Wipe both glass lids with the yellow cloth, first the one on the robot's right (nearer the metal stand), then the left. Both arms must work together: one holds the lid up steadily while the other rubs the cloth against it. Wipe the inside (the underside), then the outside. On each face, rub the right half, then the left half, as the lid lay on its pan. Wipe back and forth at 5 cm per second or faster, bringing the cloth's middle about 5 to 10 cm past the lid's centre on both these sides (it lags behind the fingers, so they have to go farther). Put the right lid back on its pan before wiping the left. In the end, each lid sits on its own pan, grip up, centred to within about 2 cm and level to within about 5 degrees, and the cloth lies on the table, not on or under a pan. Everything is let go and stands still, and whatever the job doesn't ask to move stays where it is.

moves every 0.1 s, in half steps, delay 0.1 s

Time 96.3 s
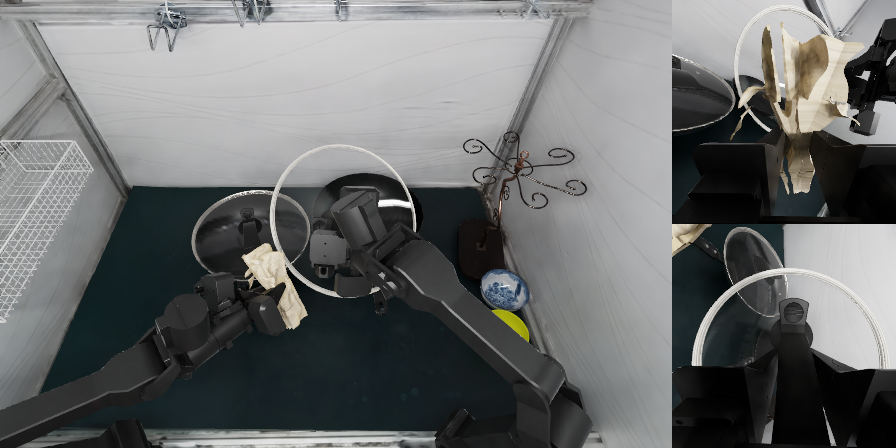C550 R503642367475556579507420559027 L473656346565520574569443455018

R504508527489516509490 L512518493501510524490
R504508529489516509490 L513518492501510524490
R504506529490514508490 L513518492501510524490
R504506527492514509490 L511518491502510526490
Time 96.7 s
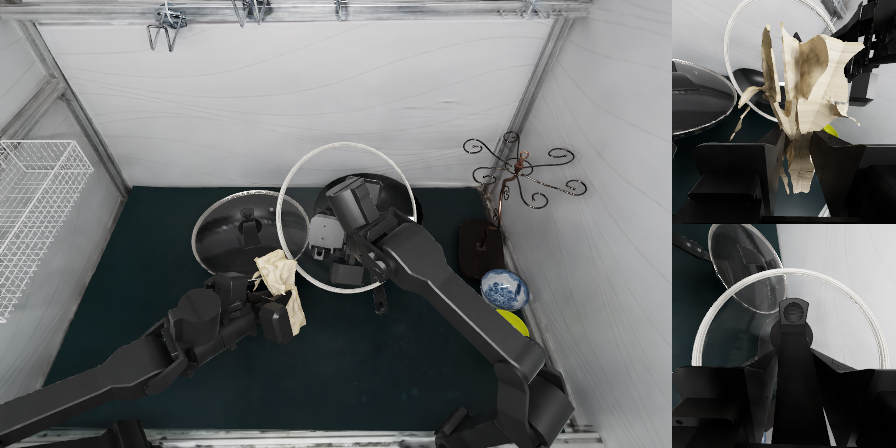C550 R503643373480560577519425564027 L476660344565531569574455450018

R504508527491514511490 L509520489502512526490
R504510527491514511490 L508518488502512523490
R504508527491514511490 L508518488502512523490
R504508527489514509490 L505520489501510524490
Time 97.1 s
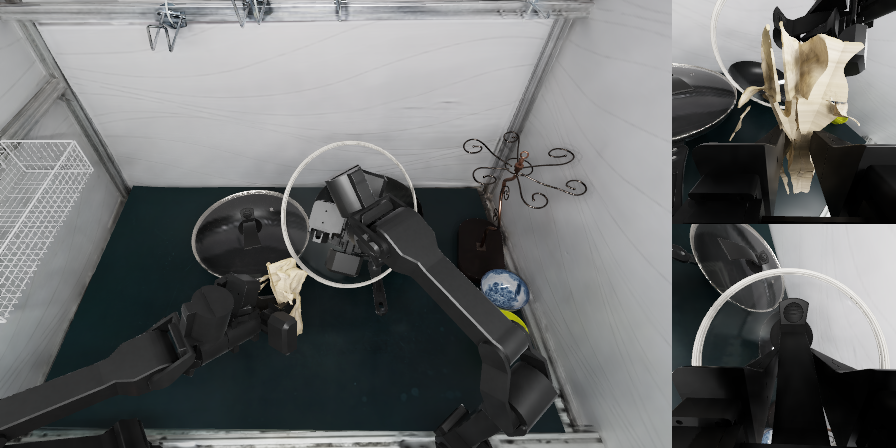C550 R504645378484564575530431566027 L477663342564541565576469444018

R504508527492514509490 L505518489501510524490
R506508528492514509490 L506518487501512524490
R503510528491516511490 L508520488501514524490
R504508527492516512490 L508518488501514524490
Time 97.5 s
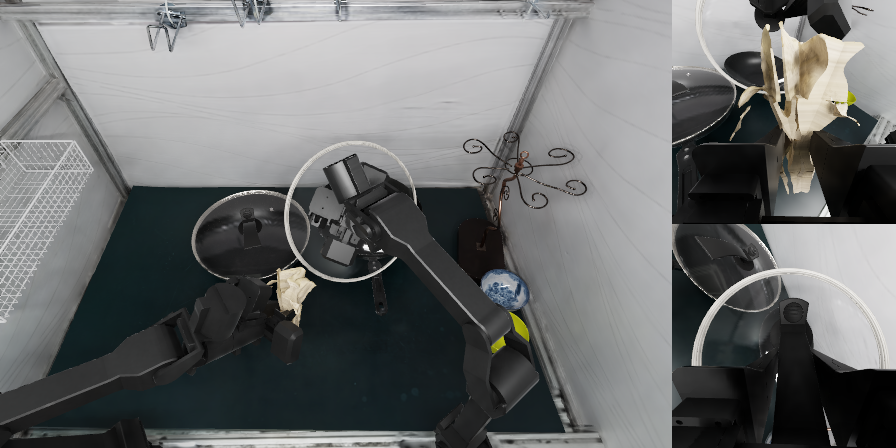C550 R505647384487568572540437566027 L478667340561551560576482437018

R505510525492516512490 L510518492502514523490
R504510527493516510490 L512518493502516523490
R504510527493516510490 L512518493501516524490
R504512527493516510490 L512514493500514522490
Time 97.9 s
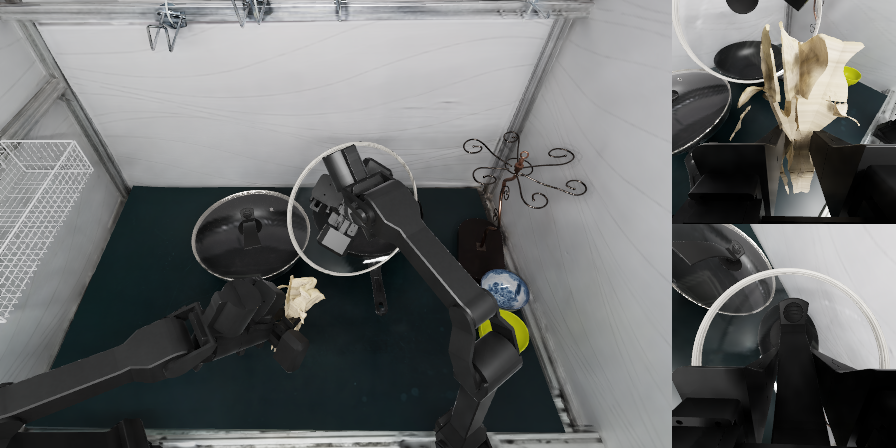C550 R506649389491571570552444564027 L480670338559561553570494429018

R504510527495514511490 L512516496498514521490
R504510527495514511490 L512516496498514521490
R504510527495514511490 L511518498498512521490
R504510527497514512490 L510520499498512521490
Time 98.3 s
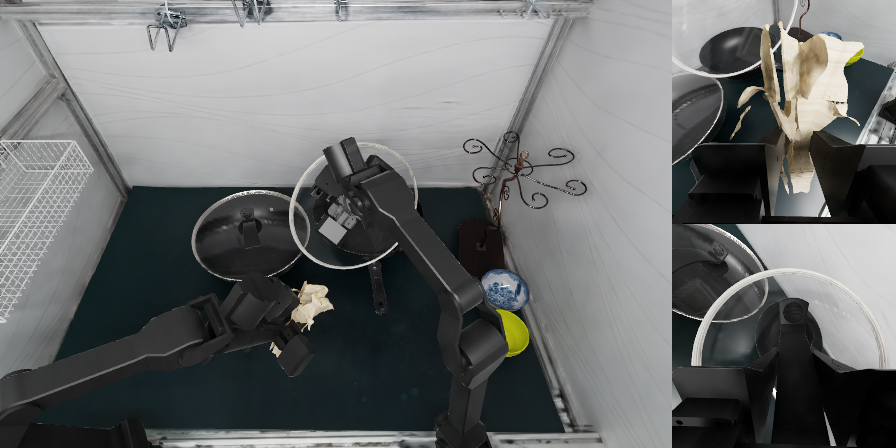C550 R507652395493573568563450560027 L482673337554570547563503423018

R505510525498514511490 L510518499497512519490
R505512525498514511490 L510520499497512519490
R505510525498512511490 L509522501497512519490
R506512523498512511490 L507520500498512518490
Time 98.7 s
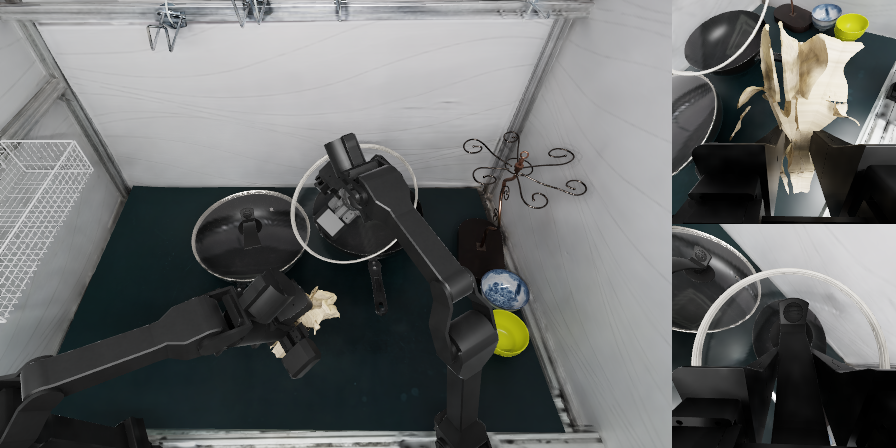C550 R508655400495574567572456554027 L484677337548578541556510418018

R506512523498514511490 L505520503495510518490
R506512523498514511490 L506520506495510518490
R508512524497514512490 L506520506495510518490
R509512523498512511490 L506520506495512518490
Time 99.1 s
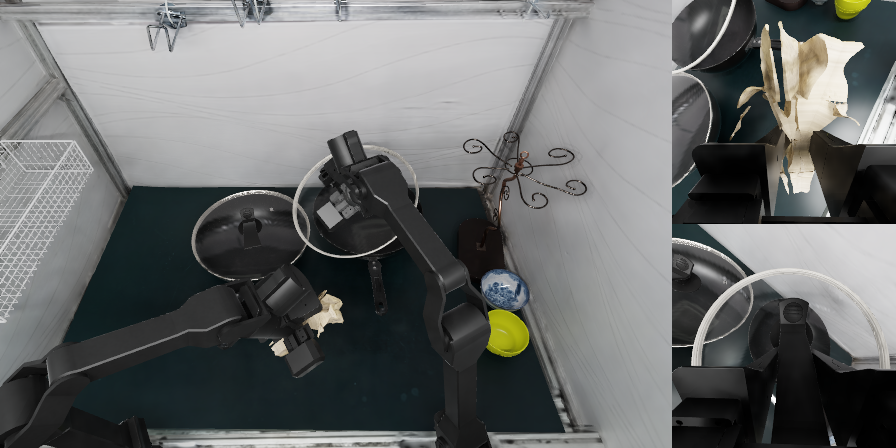C550 R509657405496574567579462547027 L485681338540584536548514413018

R509512523499514512490 L506522506493512517490
R509514523498514511490 L506522506494510516490
R511514524498514511490 L504522508494510516490
R509510523498512511490 L503520509496510517490
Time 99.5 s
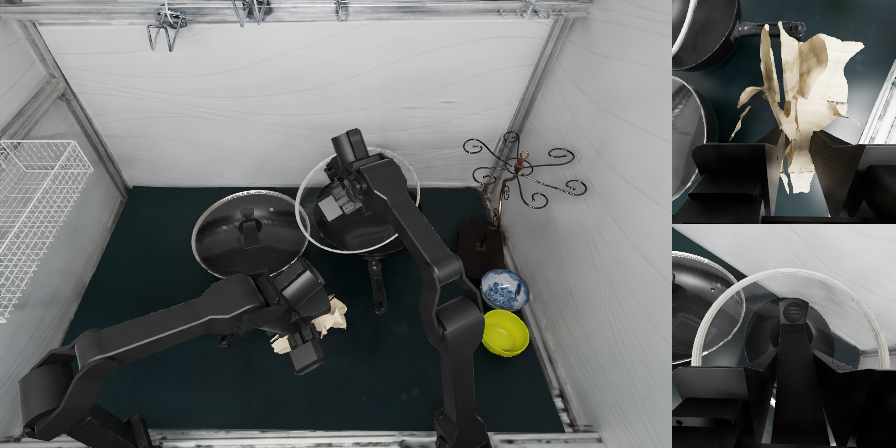C550 R511661409497575566586468540027 L486685340533590529540515409018

R510514521498514511490 L503524507493512517490
R508516520498514511490 L501524506493510517490
R511516519498514511490 L501524506492510516490
R510514521498512511490 L502524508492510516490
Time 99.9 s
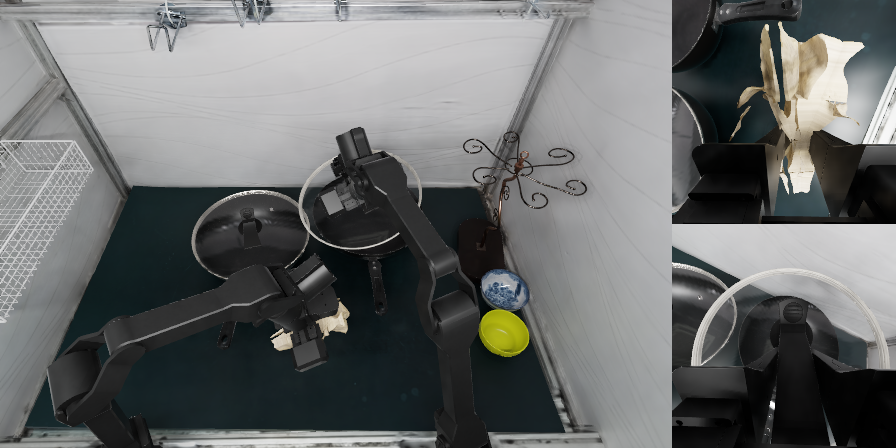C550 R513664414499576565591475532027 L486689341524594523531515406018

R510514521498512511490 L503524507492512516490
R513516521498514511490 L500524507493512514490
R512516518498514511490 L499522504491510513490
R514518519498514511490 L501524506491510513490
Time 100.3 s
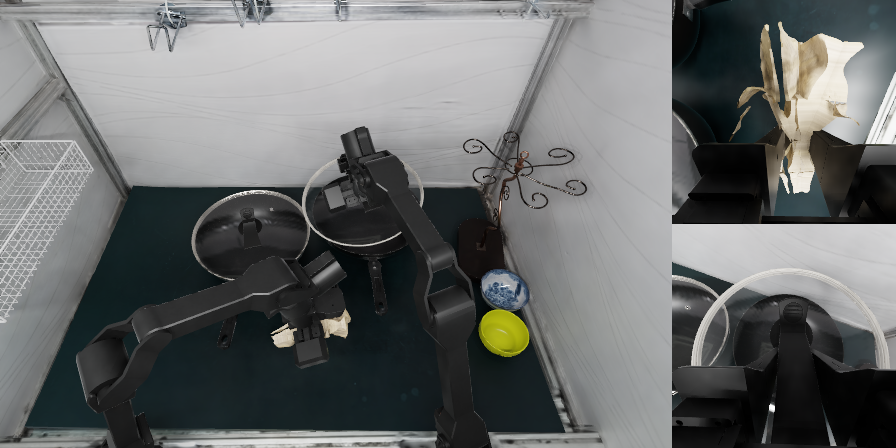C550 R515668418499577564595481523027 L486694343516597516522512403018

R511514519498512511490 L499524504491510513490
R512514522498512511490 L498526506491512513490
R511516519498514511490 L498524506489510512490
R511516517499514509490 L499524504489510512490
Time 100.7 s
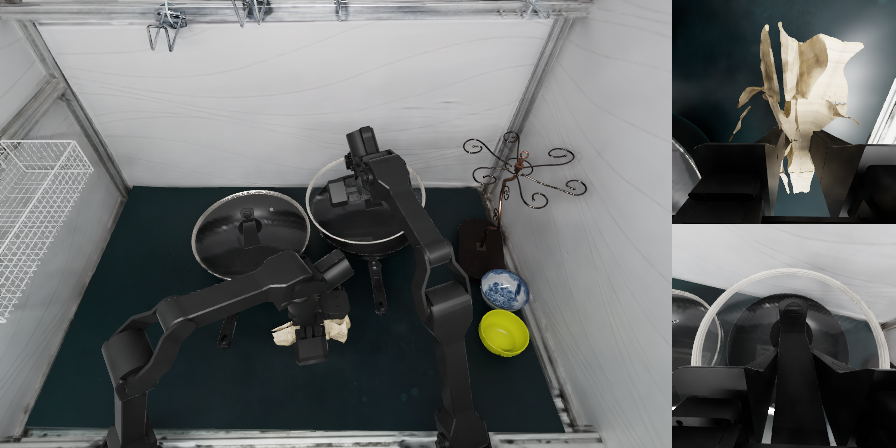C550 R518671422500578562598488515027 L486699344508599509514508401018

R512516518499512509490 L499524504489510512490
R513516521501512510490 L498524503489510512490
R511516519501512510490 L499524504491510511490
R509518516500510507490 L499528504493508507490
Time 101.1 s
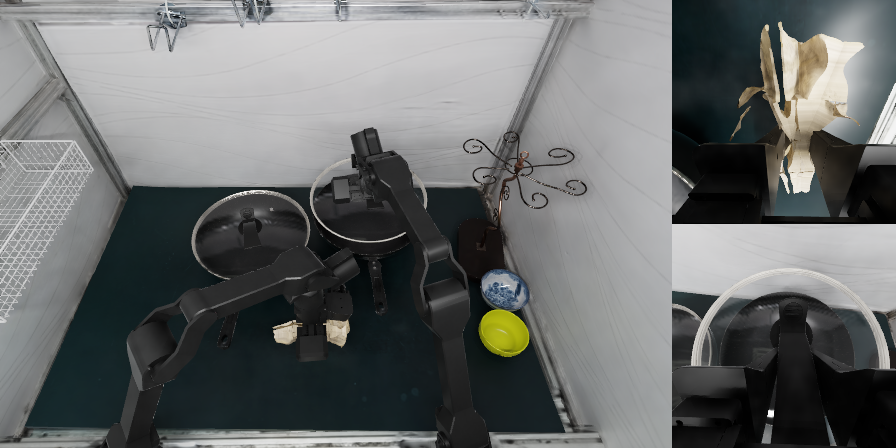C550 R520675426501578562600494506027 L486703345500600501507501400018

R505522511497508505490 L501528503497506505490
R503526507498504503490 L499528502
R499522504 L500526500498502503490
R502524504497502501490 L500524500
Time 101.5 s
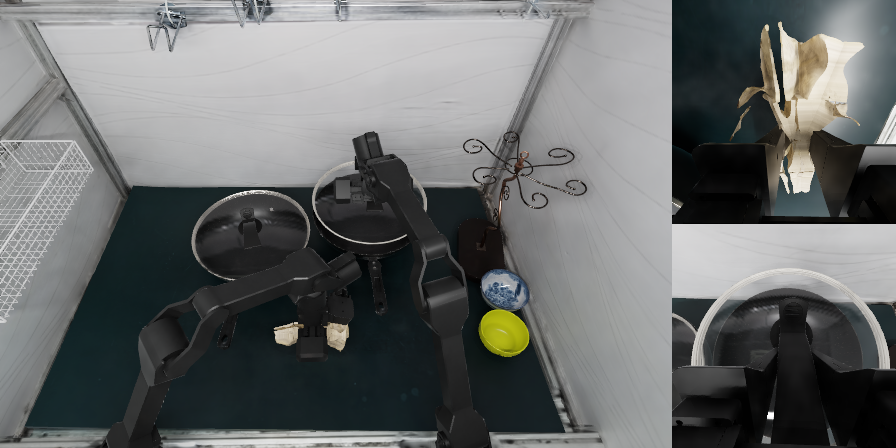C550 R521680427502579561600497501027 L486709345497600498504498400018

R502514501 L500522500
R502512501 L500520500
R500516500 L499518497
R501512498 L499516497
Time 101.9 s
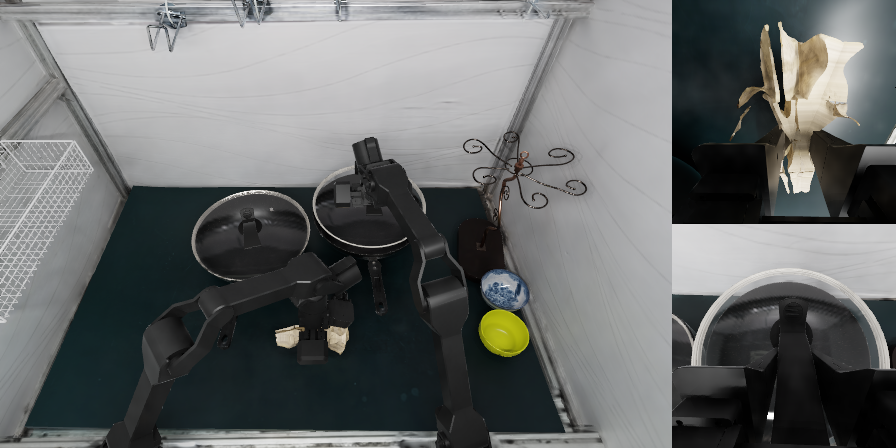C550 R521684428502580560600497500027 L486713346497600498504498400018

R501512498 L500514500
R500510500 L498514499
R500508500499500502490 L500512500
R498506499 L498512499
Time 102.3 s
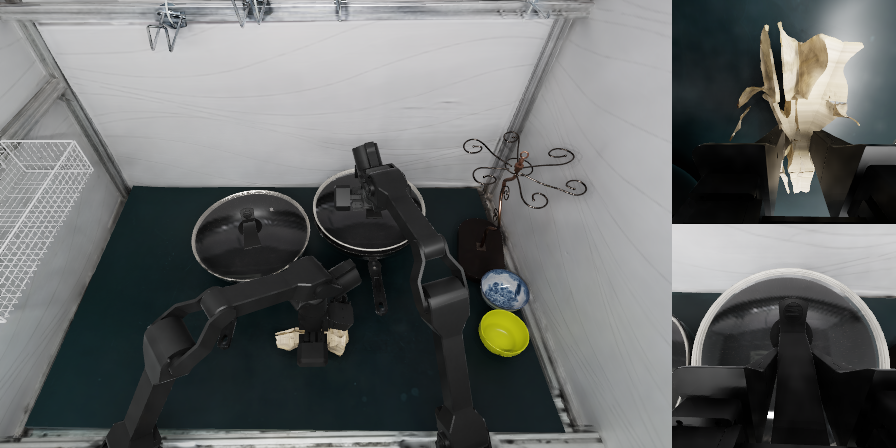C550 R521687428502580560600497500027 L485715345497600498504498400018

R501506498 L501510498
R499508497 L498510499
R500508500 L499510497
R500504500500502500490 L498512499
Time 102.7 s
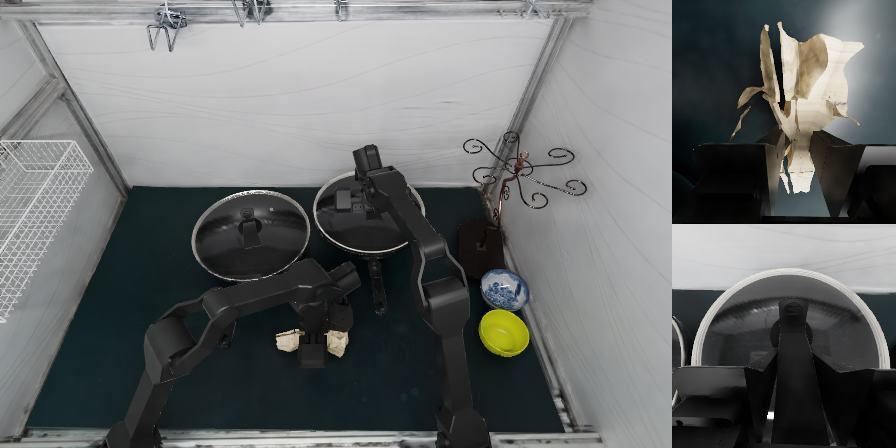C550 R522689427502581559600498500027 L485717345497600498504498400018

R500504500 L500510500
R500506500 L498510499
R499508497 L498510499
R501508498 L499510497
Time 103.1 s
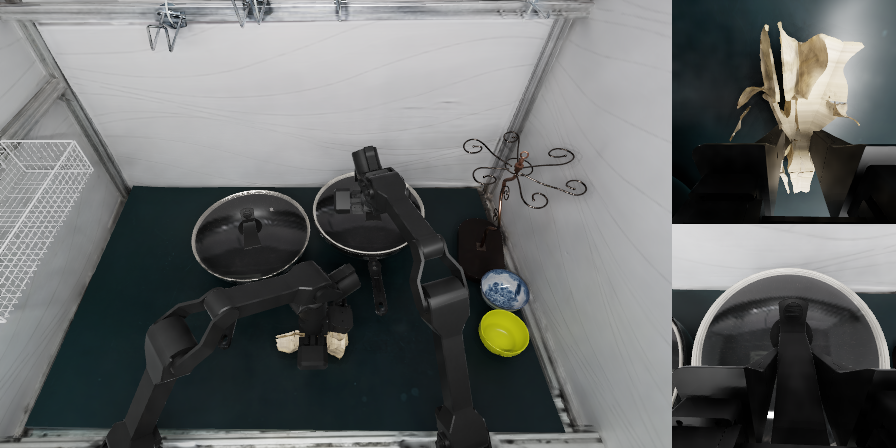C550 R521690428502580559600498500027 L485719345497600498504498400018

R503510499 L499510497
R503510499 L499508497
R501506498 L498506499
R501506498 L498504499
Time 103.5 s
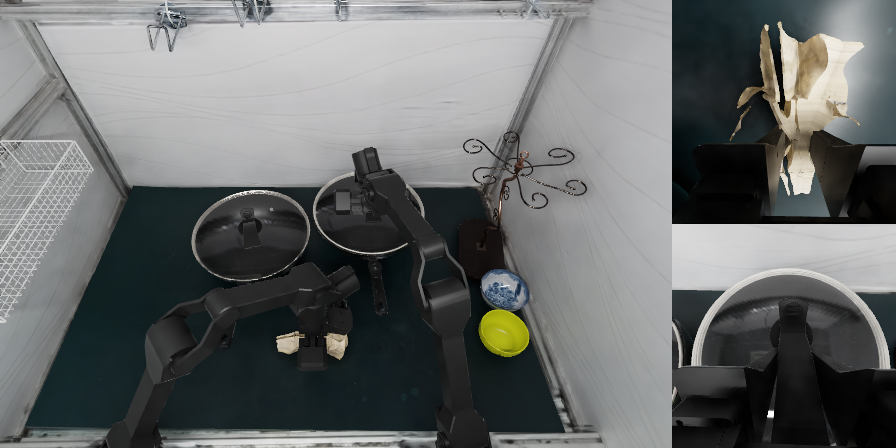C550 R521690427502580560600498500027 L485720345497600498504498400018

R501508498
R500506500 L499504497
R501508498 L499504497
R501504498
R500506500
R500504500
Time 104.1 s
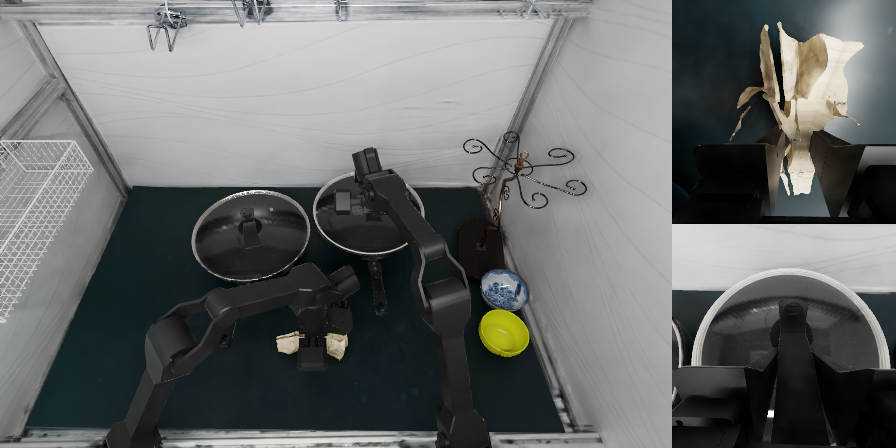C550 R521690427502580560600498500027 L485720345497600498504498400018

hold
R500502500498500499534 L498502499499500502540
R500502500498500499534 L498502499499500502540
R500500500500500500531 L500502500500500500540
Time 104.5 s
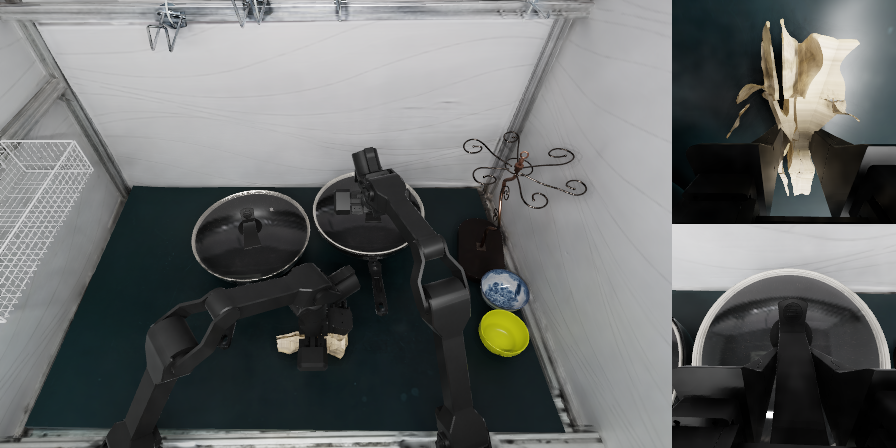C550 R521690427502580560600498500029 L485720345497600498504498400022

R499502497498500499510 L501496503501500498520
L502496501
L502496501
hold
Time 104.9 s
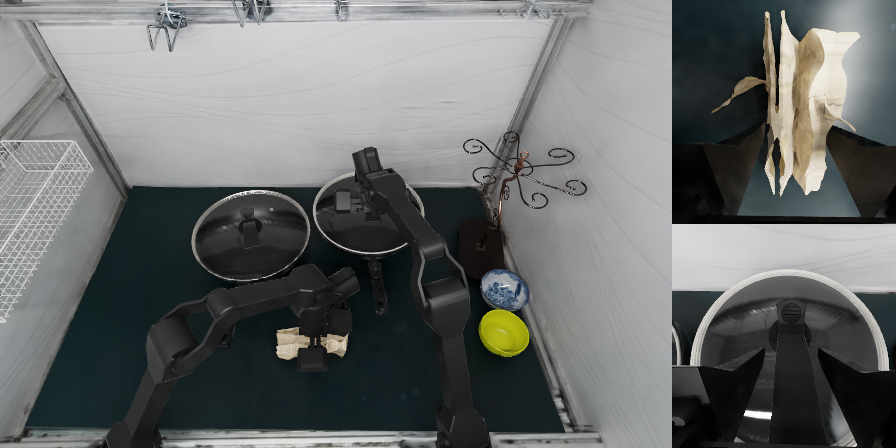C550 R522690428503580560600498499061 L485721345496600497503497400064

L502496501
R499488494 L500490500
R498478489 L500476500
R499472487 L502472501
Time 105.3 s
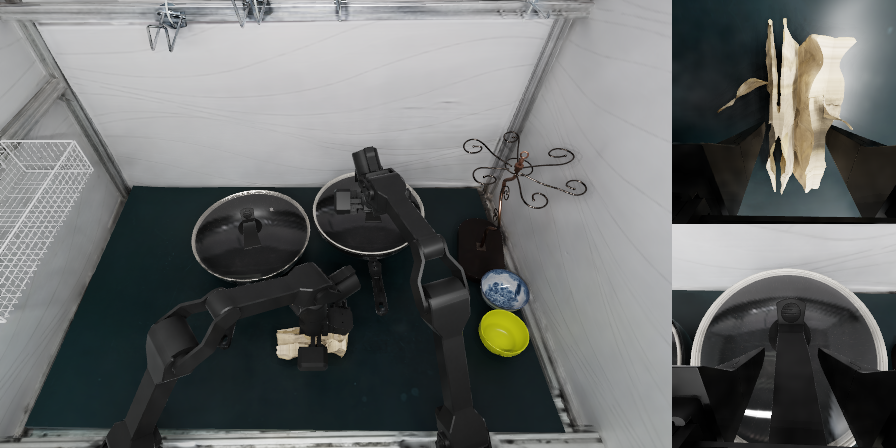C550 R522689427503580560600497499061 L485719345496600498503498400064

R499470487 L502470501
R499472487 L500474500
R498472484500498500500 L497474501
R501474484 L497474501500498500500
